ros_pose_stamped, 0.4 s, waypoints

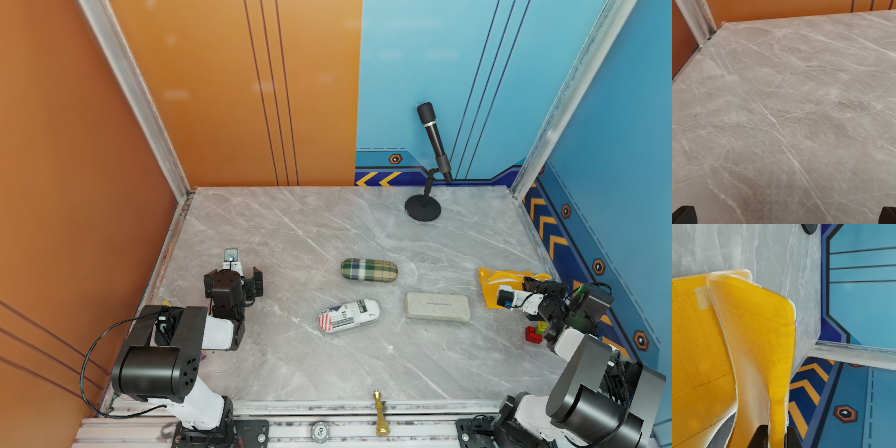R 321 -428 99, 90 3 -42, 43 -9 90, 9. L 379 327 66, 90 20 -39, 15 -98 -14, 93. Camera -143 56 873, 65 0 -76, -1 -100 0
right_pose: {position: {x: 0.3214, y: -0.4279, z: 0.0987}, orientation: {x: 0.618, y: 0.575, z: 0.404, w: 0.352}}
right_gripper: {position: 0.0085}
left_pose: {position: {x: 0.3789, y: 0.3269, z: 0.0660}, orientation: {x: -0.834, y: -0.026, z: -0.542, w: 0.102}}
left_gripper: {position: 0.0932}

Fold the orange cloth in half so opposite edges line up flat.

right_pose: {position: {x: 0.3257, y: -0.4309, z: 0.1091}, orientation: {x: 0.595, y: 0.561, z: 0.432, w: 0.379}}
right_gripper: {position: 0.0199}
left_pose: {position: {x: 0.3790, y: 0.3269, z: 0.0661}, orientation: {x: -0.834, y: -0.026, z: -0.542, w: 0.102}}
